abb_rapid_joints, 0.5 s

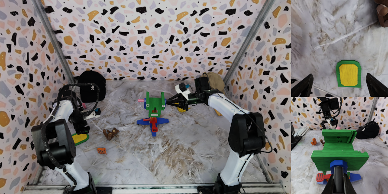R joints 9 108 83 -31 -72 -54, 387 -83 216, 3 97 -26, 100 -3 0, 13. L joints 17 100 73 -57 7 82, 330 383 82, 16 -9 -98, -90 -42 -10, 92. Camera -139 70 867, 65 -3 -76, -2 -100 3
T_ROB_R: MoveAbsJ [9.2,108.1,82.9,-31.4,-71.9,-54.1], vmax, fine, tool0;
T_ROB_R: g_MoveTo 13.4;
T_ROB_L: MoveAbsJ [17.3,100.1,72.9,-56.6,6.5,81.7], vmax, fine, tool0;
T_ROB_L: g_MoveTo 91.6;

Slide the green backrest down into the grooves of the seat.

T_ROB_R: g_MoveTo 0.0;
T_ROB_L: MoveAbsJ [19.3,101.7,72.7,-60.5,0.7,81.2], vmax, fine, tool0;
T_ROB_L: g_MoveTo 92.1;
